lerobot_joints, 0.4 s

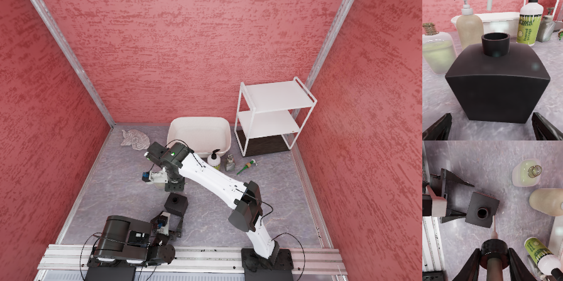R joints 59 118 125 -86 0 -34, 221 61 215, 11 17 -98, 99 4 12, 33. L joints -91 116 8 65 -73 -40, 159 97 29, 96 -22 -20, -23 -97 -3, 91. Camera -110 -89 898, 64 1 -77, 1 -100 0
{"right_j1.pos": 58.9, "right_j2.pos": 117.8, "right_j3.pos": 125.4, "right_j4.pos": -85.7, "right_j5.pos": -0.4, "right_j6.pos": -34.3, "right_grip.pos": 37, "left_j1.pos": -90.5, "left_j2.pos": 116.4, "left_j3.pos": 8.1, "left_j4.pos": 65.1, "left_j5.pos": -73.2, "left_j6.pos": -40.2, "left_grip.pos": 100}

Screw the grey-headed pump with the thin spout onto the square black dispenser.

{"right_j1.pos": 58.9, "right_j2.pos": 117.8, "right_j3.pos": 125.4, "right_j4.pos": -85.6, "right_j5.pos": -0.4, "right_j6.pos": -34.3, "right_grip.pos": 25, "left_j1.pos": -86.3, "left_j2.pos": 121.8, "left_j3.pos": 8.2, "left_j4.pos": 79.6, "left_j5.pos": -68.1, "left_j6.pos": -33.1, "left_grip.pos": 100}
